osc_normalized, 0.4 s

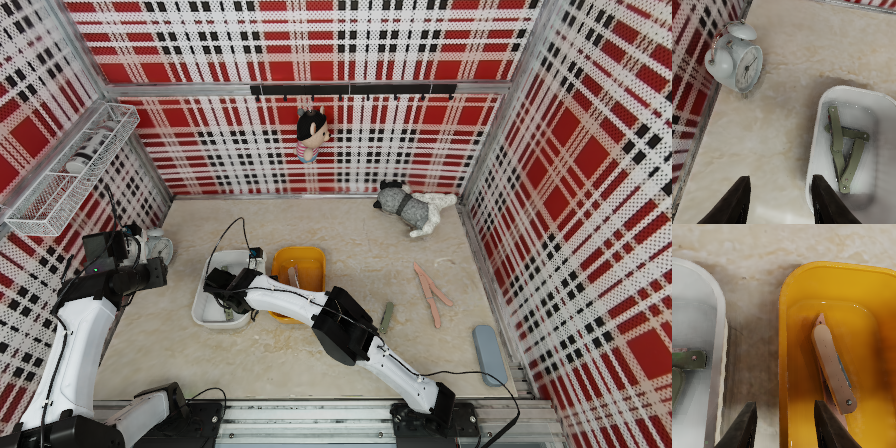R 330 124 81, 65 -12 -75, 0 -99 15, 41. L 288 379 225, 61 13 -78, 21 -98 0, 42. Camera -120 -73 902, 64 0 -77, 0 -100 0

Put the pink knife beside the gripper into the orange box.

[-0.006, -0.075, 0.294, 0.011, 0.010, 0.013, 0.10, 0.000, 0.000, 0.000, 0.000, 0.000, 0.000, 0.08]
